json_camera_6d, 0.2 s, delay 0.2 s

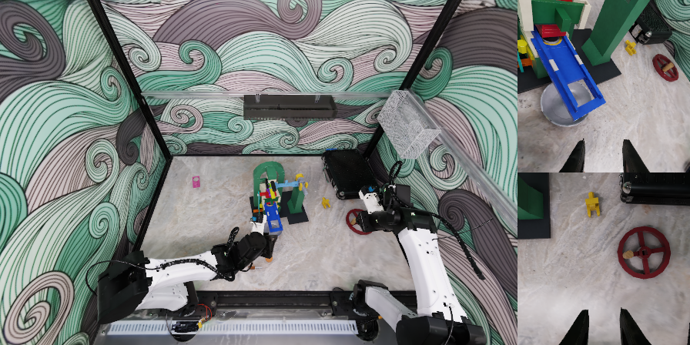R 375 172 767, -7 22 97, 99 -11 9, 29. L 45 240 792, 57 -14 81, 82 2 -57, 33. Camera 887, 0 -64 -76
{"right": {"position": [0.375, 0.172, 0.767], "rotation": [-0.124, -0.971, 0.206, 0.990, -0.107, 0.093], "gripper": 0.029}, "left": {"position": [0.045, 0.240, 0.792], "rotation": [-0.063, -0.989, -0.133, 0.819, 0.025, -0.573], "gripper": 0.033}}

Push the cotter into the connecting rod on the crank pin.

{"right": {"position": [0.375, 0.172, 0.767], "rotation": [-0.124, -0.971, 0.206, 0.990, -0.107, 0.093], "gripper": 0.030}, "left": {"position": [0.033, 0.271, 0.784], "rotation": [0.320, -0.939, -0.126, 0.773, 0.336, -0.538], "gripper": 0.034}}
